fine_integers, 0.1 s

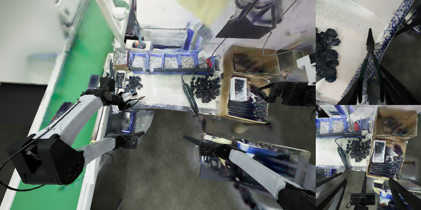R 280 -352 321, 49 1 -87, 1 -100 0, 95. L 260 273 63, 14 -34 -93, -86 -50 5, 51. Camera 122 55 642, 23 5 -97, 8 -100 -3
28049,-35170,32082,-30387,-206,-7875,9460,25999,27338,6258,25047,-14301,4362,5092

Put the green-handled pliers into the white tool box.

28051,-35158,32090,-30381,-211,-7881,9460,26575,27454,7104,25097,-14570,4654,1008
